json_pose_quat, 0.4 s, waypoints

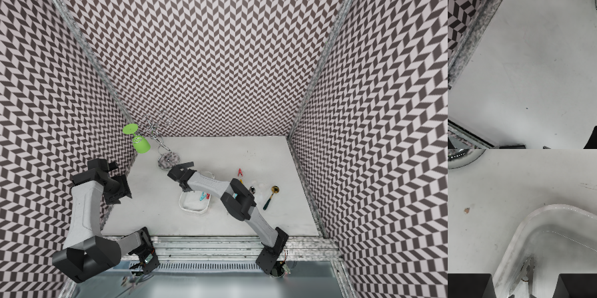R 288 116 49, 51 15 -85, 24 -97 -2, 16. L 173 388 176, 26 15 -95, 51 -86 0, 48. Camera -113 -88 881, 64 2 -77, 0 -100 -2
{"right": {"position": [0.288, 0.116, 0.049], "rotation": [0.046, -0.954, -0.115, -0.271], "gripper": 0.016}, "left": {"position": [0.173, 0.388, 0.176], "rotation": [0.040, -0.954, -0.259, -0.145], "gripper": 0.048}}

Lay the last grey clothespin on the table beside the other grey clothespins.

{"right": {"position": [0.286, 0.107, 0.036], "rotation": [0.032, -0.958, -0.110, -0.262]}, "left": {"rotation": [0.040, -0.954, -0.258, -0.145]}}
